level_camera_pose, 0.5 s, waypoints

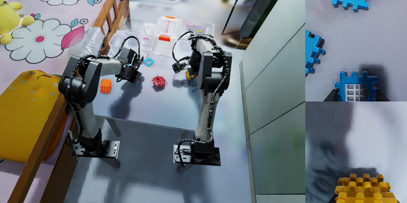R 219 804 591, 0 100 0, -13 0 99, 49. L -91 810 573, 26 89 38, 83 -1 -55, 48. Camera 828, 0 89 46, 100 0 0
R555701398500600500487500599049 L477703393526589538583499445048

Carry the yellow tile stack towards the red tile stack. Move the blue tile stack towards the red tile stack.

R555701398500600500488500599038 L477703393526589537583499445042
